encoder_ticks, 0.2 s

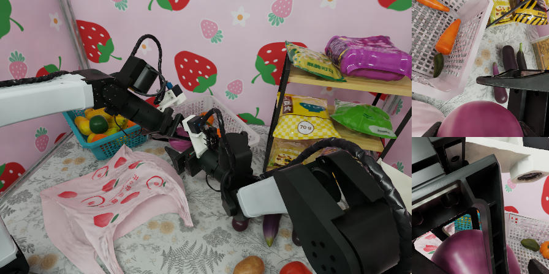R joints 35 100 44 56 -20 -8, 361 27 203, 56 83 0, 82 -56 13, 90. L joints -27 99 88 -41 28 -18, 366 30 205, 26 -67 -70, -40 -73 55, 64. Camera -106 -143 615, 75 18 -63, 23 -97 0
2451,3186,2552,2680,1820,1960,90,1741,3178,3045,1584,2367,1840,64

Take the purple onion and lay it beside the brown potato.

2451,3187,2554,2686,1821,1957,91,1741,3178,3045,1584,2367,1840,52
